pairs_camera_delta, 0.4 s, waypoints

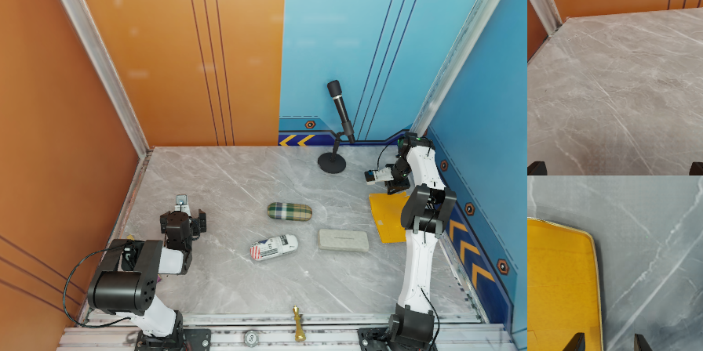R 481 49 1061, 1 59 81, 4 -81 59, 34. L -271 130 953, -20 -43 88, 98 -3 21, 93. Camera 873, 0 -65 -76

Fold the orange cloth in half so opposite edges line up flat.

R: position x=+3 y=+14 z=+12 rotation rx=-0.8 ry=+0.0 rz=+0.8 grip=-1
